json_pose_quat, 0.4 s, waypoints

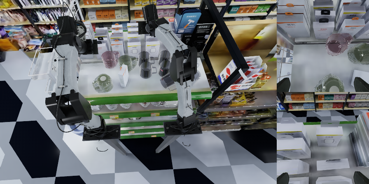R 575 -81 225, 78 -3 -63, -3 -100 1, 92. L 372 261 278, 64 -3 -77, -3 -100 2, 91. Camera -188 23 827, 47 -2 -88, -6 -100 -1
{"right": {"position": [0.575, -0.081, 0.225], "rotation": [0.010, 0.902, -0.013, 0.431], "gripper": 0.092}, "left": {"position": [0.372, 0.261, 0.278], "rotation": [0.012, 0.940, -0.010, 0.341], "gripper": 0.091}}

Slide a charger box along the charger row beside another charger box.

{"right": {"position": [0.554, -0.110, 0.173], "rotation": [-0.008, 0.911, 0.014, 0.412]}, "left": {"position": [0.378, 0.266, 0.276], "rotation": [0.003, 0.942, 0.001, 0.336], "gripper": 0.092}}
